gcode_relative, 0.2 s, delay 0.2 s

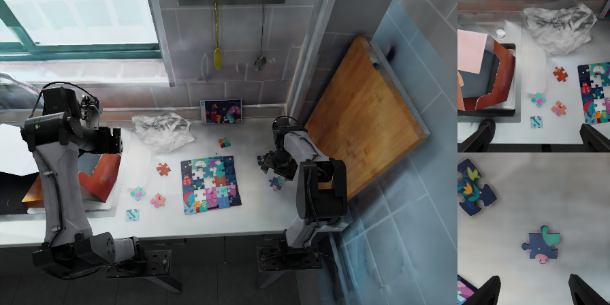R 281 -238 66, 0 1 -100, -45 -90 -1, 71. L 272 301 313, 49 2 -87, 1 -100 -2, 92. Camera -163 -34 919, 54 -3 -84, -4 -100 1

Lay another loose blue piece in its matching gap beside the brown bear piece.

T1 G91 G1 X0.0 Y0.0 Z0.0 A0.0 B0.0 C0.0 S71.9
